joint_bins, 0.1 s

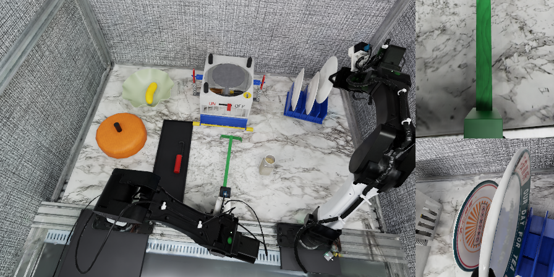R joints -17 107 99 -40 -32 -5, 499 -371 249, 71 33 -62, 14 -93 -34, 5. L joints -100 107 66 -53 -36 -98, 41 -14 58, 59 -5 -81, -8 -100 1, 20. Camera -161 22 871, 51 3 -86, 9 -100 1

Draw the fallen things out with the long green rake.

127 129 129 126 126 127 0 128 128 128 128 128 128 0
